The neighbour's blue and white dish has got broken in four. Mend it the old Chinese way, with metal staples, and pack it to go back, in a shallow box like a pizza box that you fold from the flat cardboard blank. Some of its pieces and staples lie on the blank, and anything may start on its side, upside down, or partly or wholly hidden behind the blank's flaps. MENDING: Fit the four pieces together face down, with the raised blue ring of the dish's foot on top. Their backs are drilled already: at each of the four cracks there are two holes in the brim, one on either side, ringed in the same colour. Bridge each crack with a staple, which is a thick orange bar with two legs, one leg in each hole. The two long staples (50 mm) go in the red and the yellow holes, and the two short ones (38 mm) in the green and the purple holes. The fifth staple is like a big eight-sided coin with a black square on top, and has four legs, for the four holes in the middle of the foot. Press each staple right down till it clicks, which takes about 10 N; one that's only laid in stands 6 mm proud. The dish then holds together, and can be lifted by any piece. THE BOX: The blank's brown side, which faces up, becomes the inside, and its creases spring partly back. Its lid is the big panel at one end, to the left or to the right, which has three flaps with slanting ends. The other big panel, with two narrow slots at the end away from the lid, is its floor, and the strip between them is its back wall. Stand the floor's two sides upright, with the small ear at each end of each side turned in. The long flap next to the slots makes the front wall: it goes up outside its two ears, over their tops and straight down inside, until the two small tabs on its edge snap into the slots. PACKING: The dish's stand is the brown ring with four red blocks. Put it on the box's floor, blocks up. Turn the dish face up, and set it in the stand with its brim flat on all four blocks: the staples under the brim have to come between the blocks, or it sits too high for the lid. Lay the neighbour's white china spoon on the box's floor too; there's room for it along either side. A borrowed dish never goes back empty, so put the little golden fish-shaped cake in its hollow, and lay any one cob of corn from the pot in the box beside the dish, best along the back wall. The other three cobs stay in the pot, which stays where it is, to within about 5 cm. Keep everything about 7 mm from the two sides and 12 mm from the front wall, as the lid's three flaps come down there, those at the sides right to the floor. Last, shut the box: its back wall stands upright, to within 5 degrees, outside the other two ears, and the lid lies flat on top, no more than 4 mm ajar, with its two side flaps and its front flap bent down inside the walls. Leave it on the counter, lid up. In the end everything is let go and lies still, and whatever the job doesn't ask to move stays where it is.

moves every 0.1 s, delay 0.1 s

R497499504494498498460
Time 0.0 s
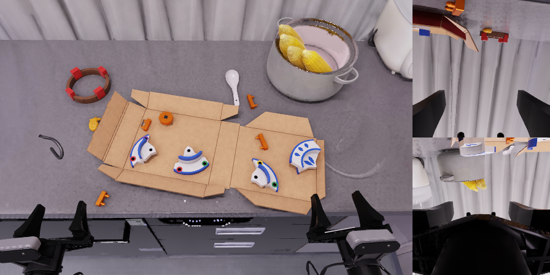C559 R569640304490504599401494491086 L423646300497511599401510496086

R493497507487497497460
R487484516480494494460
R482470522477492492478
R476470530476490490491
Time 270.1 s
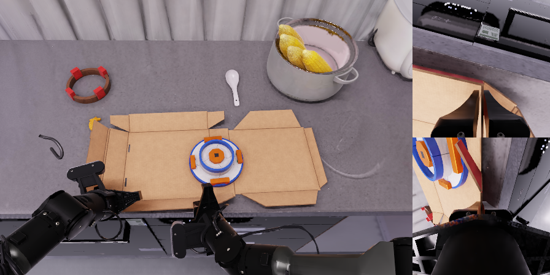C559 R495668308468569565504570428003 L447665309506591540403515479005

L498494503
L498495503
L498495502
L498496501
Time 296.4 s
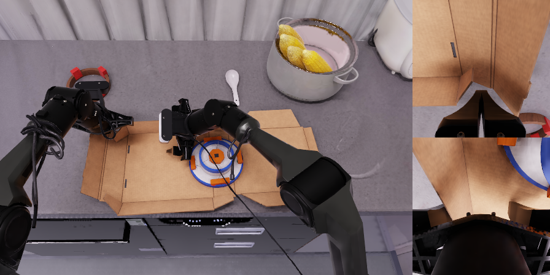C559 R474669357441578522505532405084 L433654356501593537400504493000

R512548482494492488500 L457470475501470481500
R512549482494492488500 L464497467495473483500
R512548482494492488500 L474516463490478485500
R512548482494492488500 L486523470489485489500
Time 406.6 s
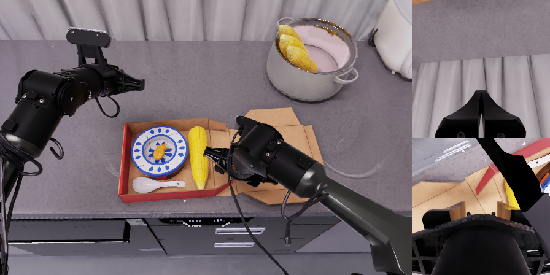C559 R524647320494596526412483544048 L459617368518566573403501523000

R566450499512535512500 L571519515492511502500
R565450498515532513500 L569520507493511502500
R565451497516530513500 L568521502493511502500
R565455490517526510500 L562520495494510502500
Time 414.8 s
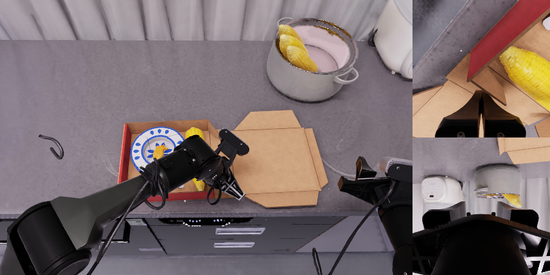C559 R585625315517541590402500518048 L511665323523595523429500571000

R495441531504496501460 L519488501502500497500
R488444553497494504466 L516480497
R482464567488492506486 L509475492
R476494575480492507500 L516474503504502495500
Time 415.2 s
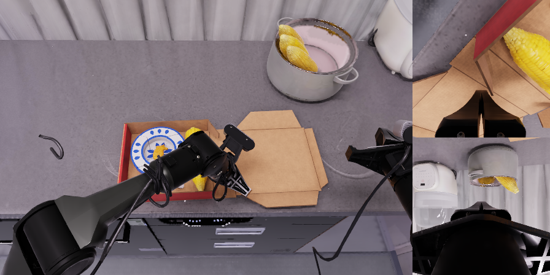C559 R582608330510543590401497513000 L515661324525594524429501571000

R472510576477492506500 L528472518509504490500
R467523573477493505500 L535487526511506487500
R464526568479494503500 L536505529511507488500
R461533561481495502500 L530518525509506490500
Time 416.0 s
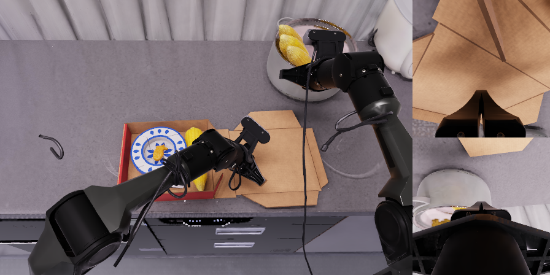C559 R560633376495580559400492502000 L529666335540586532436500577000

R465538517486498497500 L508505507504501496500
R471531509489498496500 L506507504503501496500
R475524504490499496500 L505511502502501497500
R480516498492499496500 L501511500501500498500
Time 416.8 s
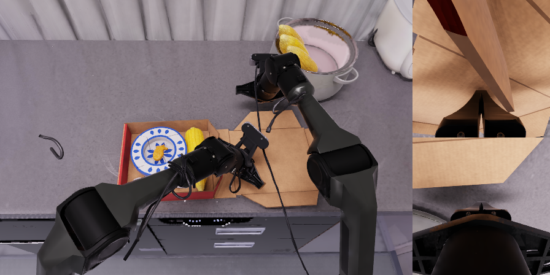C559 R542667387497594534400497500000 L530673337541585533437500578000

R500483486498500497500 L489525490494500506500
R502476487 L487530488493500508500
R503472488 L485534486492500509500
R503470488 L483539485491500511500
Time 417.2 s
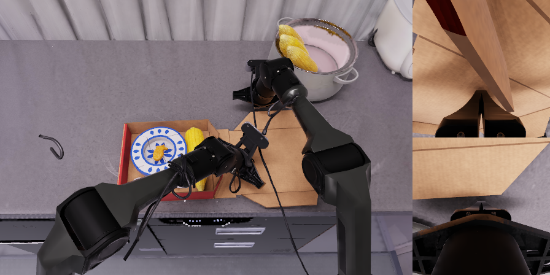C559 R540672387498595531400498500000 L530673337542585533437500578000

R503469489 L481544483490500512500
R503470489 L480546482489500513500
R503470489 L480548482489500513500
R502471490 L480548482489500513500
R502476493 L480547482489500513500
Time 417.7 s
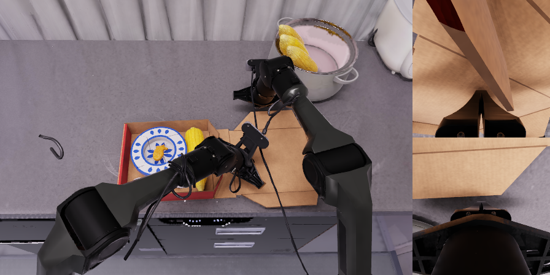C559 R541669385500595531400499500000 L530673337541585533437500578000

R501486496 L480547482489500513500
R501496497 L480547482490500513500
R501503498 L480547482490500512500
R500503499 L480547482490500512500
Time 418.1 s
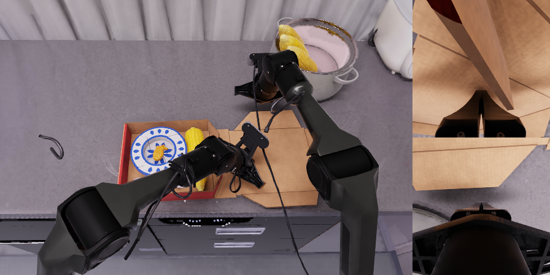C559 R541664384500595533400500500000 L530673337541585533437500578000

L480547482490500513500
L480547482490500512500
L480547482490500512500
R500508504 L480547482490500512500
R500515507 L480547482490500513500
R500521509 L480547482490500513500
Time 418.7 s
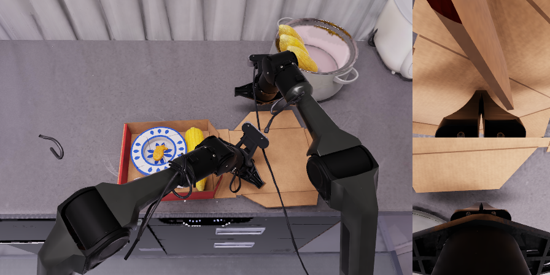C559 R541664384500595532400500500000 L530673337541585533437500578000

R500524510 L480547482490500512500
R498519505 L480547482490500512500
R497512501 L480547481490500512500
R498506496 L480547482490500512500
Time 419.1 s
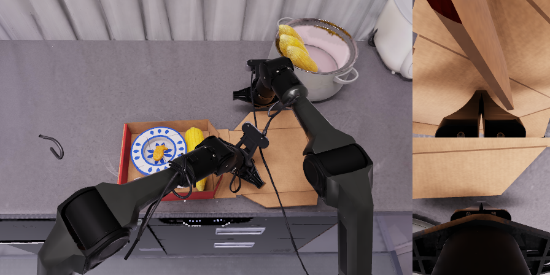C559 R541670385500595531400500500000 L530673337541585533437500578000

R499503493 L480547482490500513500
R499497490 L480547482490500513500
R499493489 L480547482490500512500
R500491485 L480547482490500512500
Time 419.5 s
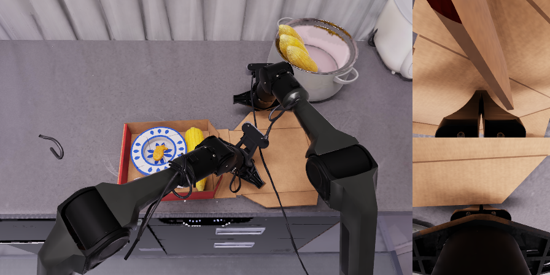C559 R541670383500594533400500500000 L530673337541585533437500578000

R500490482 L480547481490500512500
R500492480 L480547482490500512500
R500494478 L480547482490500512500
R500498479 L480547482490500513500
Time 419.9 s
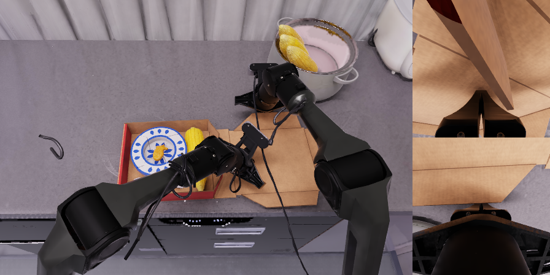C559 R541666377500594534400500500000 L530673337541585533437500578000

R500501481 L480547482490500513500
R500503484 L480547482490500512500
R499505487 L480547482490500512500
R499506489 L480547482490500512500
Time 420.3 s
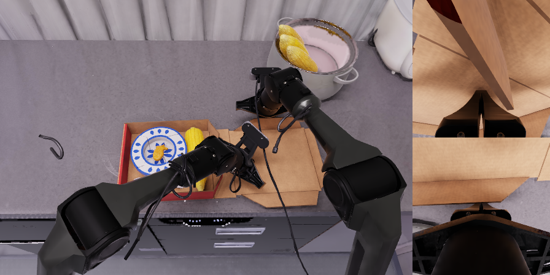C559 R542664372500594533400500500000 L530673337541585533437500578000

R500507490 L480547482490500512500
R500507490 L480547482490500513500
R499507491 L480547482490500512500
R499507493 L480547482490500512500
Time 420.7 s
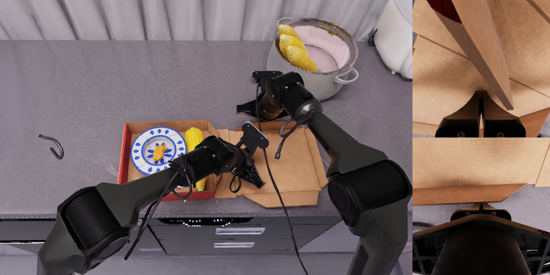C559 R542664369500594534400500500000 L530673337541585533437500578000

R499507494 L480547482490500512500
R499507496 L480547482490500513500
R499507497 L480547482490500513500
R499507498 L480547482490500512500
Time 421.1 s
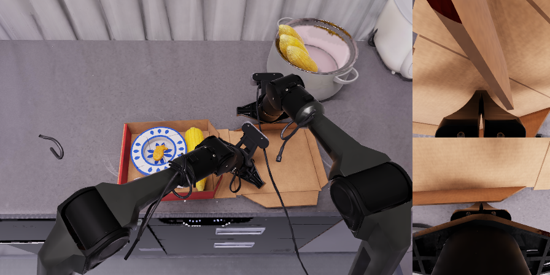C559 R542664368500594534400500500000 L530673337541585533437500578000

R499507498 L480547482490500512500
R499507498 L480547482490500512500
R499507498 L480547482490500512500
R500506499 L480547482490500513500
R500505499 L480547482490500513500
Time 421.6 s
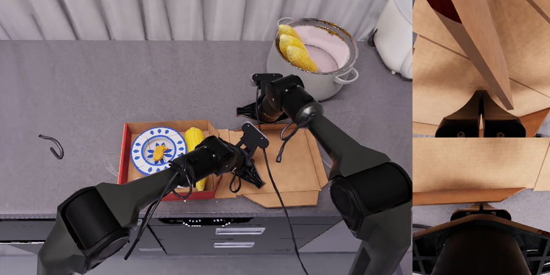C559 R541665368500594534400500500000 L530673337541585533437500578000

R500504500 L480547482490500512500
R500504500 L480547482490500512500
R500503500 L480547482490500512500
R500502500 L480547482490500512500
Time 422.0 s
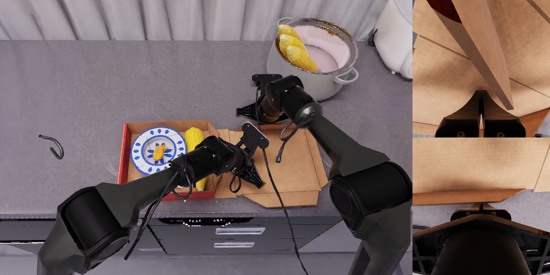C559 R541665368500594533400500500000 L530673337541585533437500578000

L480547482490500512500
L480547482490500513500
L480547482490500513500
R500492511502500501500 L480547482490500512500
R499484522504500501500 L480547482490500512500
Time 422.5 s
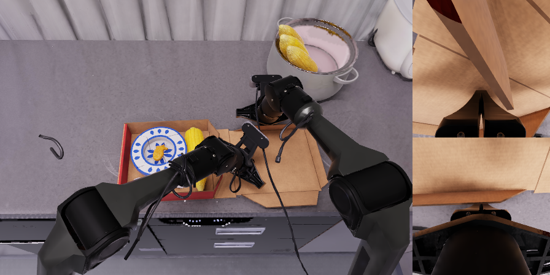C559 R541666368500594533400500500000 L530673337541585533437500578000

R500477515502500501500 L480547482490500512500
R502471504500500500500 L480547482490500512500
R501451496505500502500 L480547482490500513500
R498432494512499504500 L480547482490500512500
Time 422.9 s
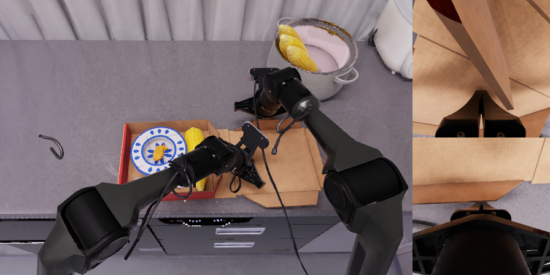C559 R540662370500595532400500500000 L530673337541585533437500578000

R496414491518499507500 L480547482490500512500
R494405488522499508500 L480547482490500512500
R497408477521499509500 L480547482490500512500
R499414467520499509500 L480547482490500513500
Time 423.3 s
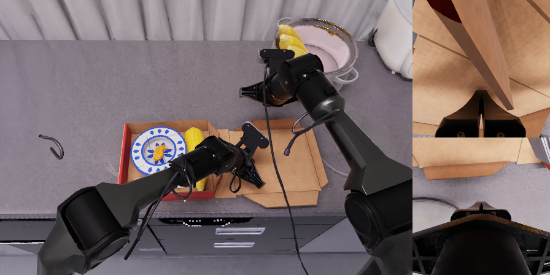C559 R540635366494587549400493499000 L530673337541585533437500578000

R505438451515499507500 L480547482490500513500
R508459440510499506500 L480547482490500512500
R511494436503499504500 L480547482490500512500
R512518439497500502500 L480547482490500512500
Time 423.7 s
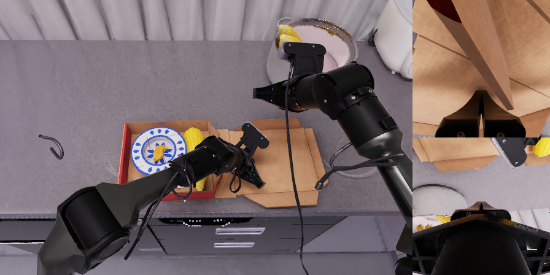C559 R543620349489581557401488498000 L530673337541585533437500578000

R512540445492500499500 L480547482490500513500
R512551451490499498500 L480547482490500513500
R512557454488499497500 L480547482490500512500
R513559456488499496500 L480547482490500512500
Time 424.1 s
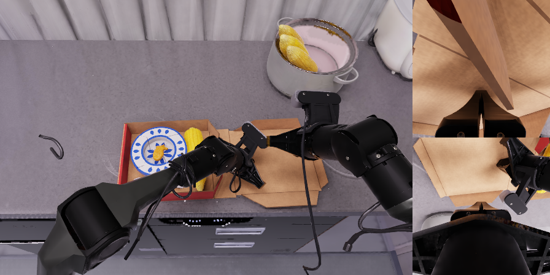C559 R549633327490587548401490499000 L530673337541585533437500578000

R513558457487500495500 L480547482490500512500
R513558458486500495500 L480547482490500512500
R513552462487500495500 L480547482490500513500
R513547466488500495500 L480547482490500512500
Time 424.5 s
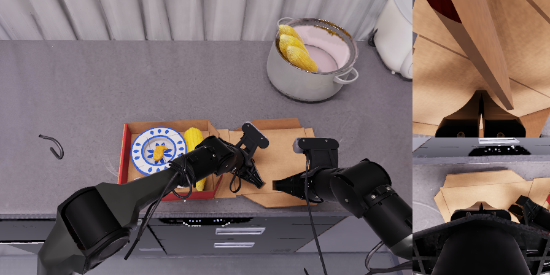C559 R554651310495594534400495500000 L530673337541585533437500578000

R510537474490500496500 L480547482490500512500
R508530480492500497500 L480547482490500512500
R505526490494500497500 L480547482490500513500
R503526496496500498500 L480547482490500513500
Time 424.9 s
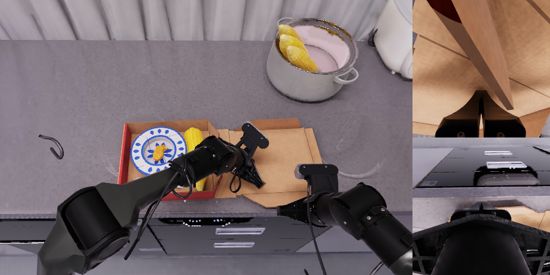C559 R559663299499597525400499500000 L530673337541585533437500578000

R501528502497500499500 L480547482490500512500
R501530504497500499500 L480547482490500512500
R500523507 L480547482490500512500
R499515509498500499500 L480547482490500512500
